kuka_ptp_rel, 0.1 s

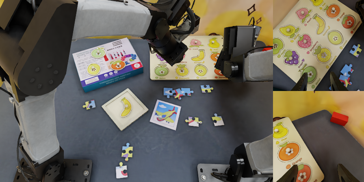R joints 3 88 32 11 31 20, 354 -308 67, 62 -48 -61, -55 -83 10, 69. L joints -42 112 81 -27 5 7, 353 -95 96, 34 -42 -84, -77 -63 0, 40. Camera -84 0 564, 54 5 -84, 4 -100 -3

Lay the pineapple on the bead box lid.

R: PTP_REL {A1 -2.74, A2 4.00, A3 2.55, A4 3.01, A5 0.67, A6 0.52}
R: GRIP(75.1)
L: PTP_REL {A1 -0.42, A2 1.76, A3 0.88, A4 0.29, A5 -0.19, A6 -0.60}
L: GRIP(37.4)
